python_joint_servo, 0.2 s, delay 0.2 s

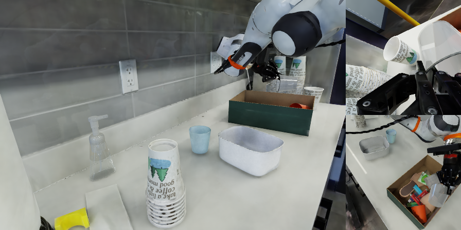R joints -7 65 -36 -54 -29 101 -19, 577 -509 197, -52 -72 -47, -24 65 -72, 6. Camera 84 534 373, 75 -58 -32, -62 -79 -4
arm.servo_j([-0.114, 1.127, -0.627, -0.950, -0.510, 1.754, -0.323])
arm.gripper.move(0.006)

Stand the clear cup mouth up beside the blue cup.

arm.servo_j([-0.106, 1.108, -0.623, -0.972, -0.506, 1.758, -0.319])
arm.gripper.move(0.000)
